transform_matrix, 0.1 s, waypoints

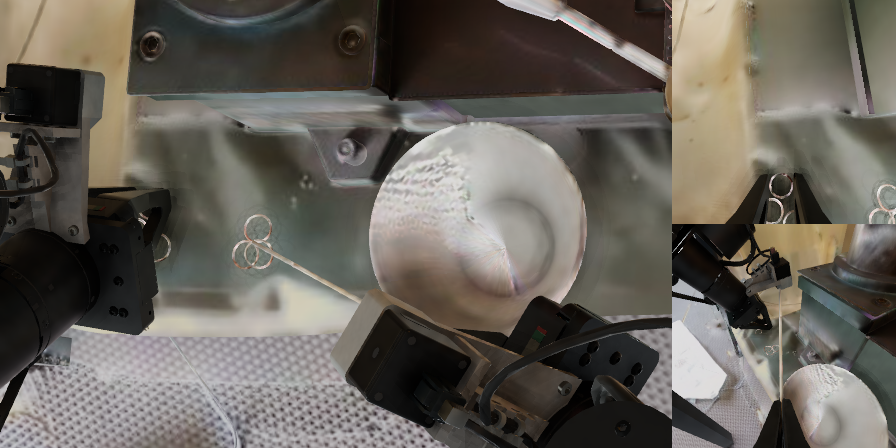R 191 12 122, 48 82 -32, 86 -50 0, 2. L 271 234 14, 55 -5 -83, -11 -99 -2, 19. Camera 151 -200 722, 14 39 -91, 6 -92 -39
right matrix: 0.162 0.865 0.475 0.191 0.277 -0.502 0.820 0.012 0.947 -0.001 -0.320 0.122; gripper: 0.002
left matrix: 0.824 -0.114 0.554 0.271 -0.106 -0.993 -0.047 0.234 0.556 -0.020 -0.831 0.014; gripper: 0.019

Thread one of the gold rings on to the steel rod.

right matrix: 0.167 0.860 0.482 0.191 0.265 -0.510 0.818 0.012 0.950 -0.009 -0.313 0.122; gripper: 0.000
left matrix: 0.809 -0.126 0.574 0.276 -0.107 -0.992 -0.066 0.229 0.577 -0.008 -0.816 0.034; gripper: 0.014
